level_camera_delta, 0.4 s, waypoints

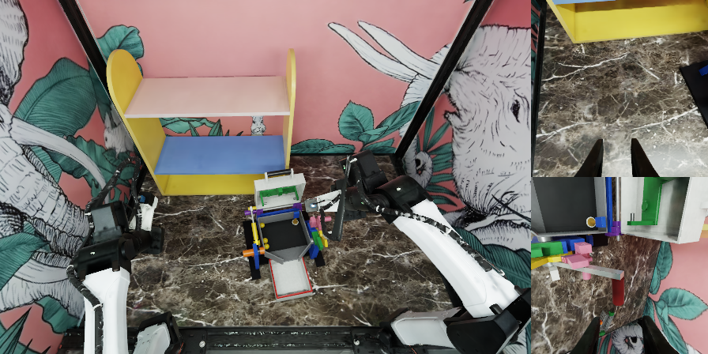R 192 602 419, -18 82 55, -15 -58 80, 36. L -301 655 348, 6 77 64, 100 0 -10, 24. Camera 878, 0 77 64, 100 0 0

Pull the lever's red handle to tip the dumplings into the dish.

R507524517499502493501 L500500500500500500500
